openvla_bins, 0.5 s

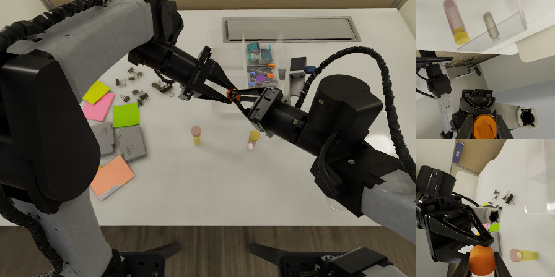R 59 -81 416, -71 -48 51, 45 25 86, 25. L 43 -91 426, 87 41 28, 42 -91 5, 25. Camera 541, -1 -41 -91

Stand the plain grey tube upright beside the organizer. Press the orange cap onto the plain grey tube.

129 128 127 126 129 130 43 128 128 128 128 128 128 0
